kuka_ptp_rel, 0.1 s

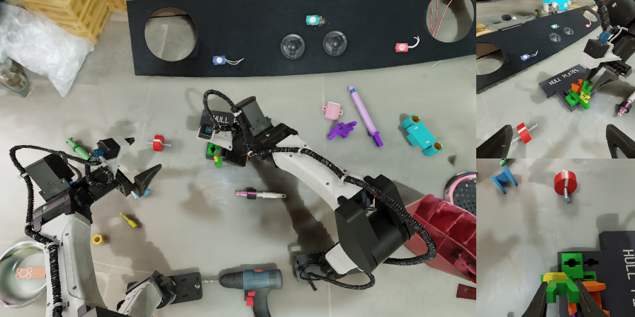R joints 27 102 68 -24 -27 -37, 349 31 115, 22 62 -76, 95 -31 2, 28. L joints 25 77 53 -33 66 55, 324 209 224, 58 -74 -34, -79 -62 0, 94. Camera 87 17 829, 30 -5 -95, -15 -99 0

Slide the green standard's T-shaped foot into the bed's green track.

R: PTP_REL {A1 0.01, A2 -0.09, A3 0.00, A4 0.00, A5 0.01, A6 0.00}
R: GRIP(46.1)
